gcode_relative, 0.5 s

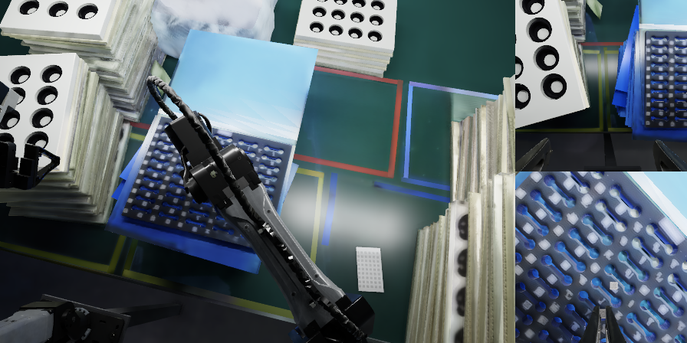R 356 84 320, 30 28 -91, 70 -72 1, 7. L 275 354 455, 47 -2 -88, -1 -100 2, 93. Camera 152 -64 943, 35 8 -93, 22 -97 0

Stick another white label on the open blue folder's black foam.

T1 G91 G1 X0.4 Y0.2 Z-1.0 A-0.1 B0.1 C-0.2 S2.2
